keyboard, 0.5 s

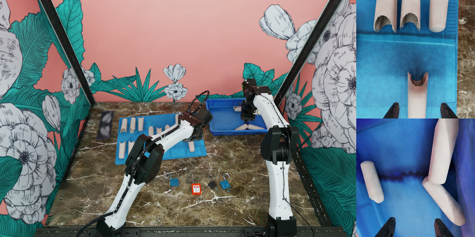R 367 791 669, 16 95 28, -19 31 -93, 44. L 74 823 560, 1 90 43, 99 -8 14, 47. Camera 891, 1 77 64, 100 -1 0

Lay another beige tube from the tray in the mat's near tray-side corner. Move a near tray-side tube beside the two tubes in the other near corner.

R> d5 f11 s1 k1
